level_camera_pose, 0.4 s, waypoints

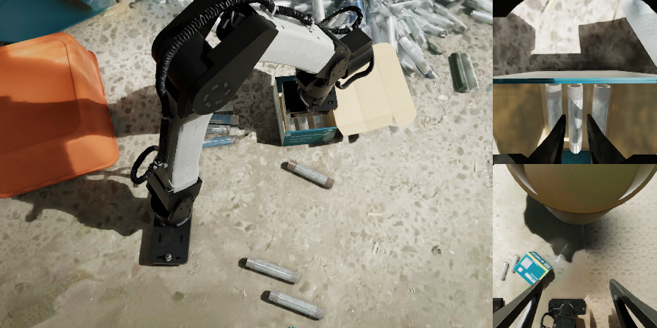R 124 442 -277, 44 90 -1, -2 0 -100, 94. L 122 726 461, -3 97 22, 99 1 11, 30. Camera 750, 0 91 42, 100 0 0
R531611181544590499498500400094 L531682365497597522599501511030

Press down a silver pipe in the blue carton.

L531679365497597522599501511053
